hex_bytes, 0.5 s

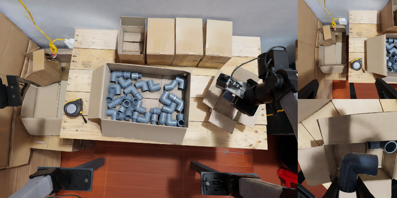R 303 649 128, -10 99 2, 55 4 84, 26. L -349 451 136, 1 86 50, 100 0 -3, 92. Camera 753, 0 98 21, 100 0 0

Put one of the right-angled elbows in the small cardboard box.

7EF7FC8267FE7EC7F4C92800800800800800800000
